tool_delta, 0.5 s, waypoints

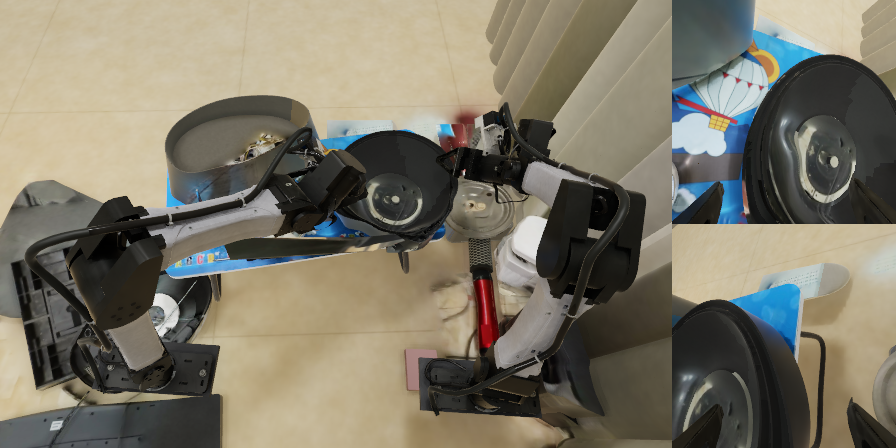R 276 752 547, -54 60 59, 82 51 24, 84. L 10 699 446, 23 70 68, 88 -44 15, 84. Camera 824, 1 89 46, 100 -1 0

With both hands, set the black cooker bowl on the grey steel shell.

R498500500500499500501 L480482513504492498501
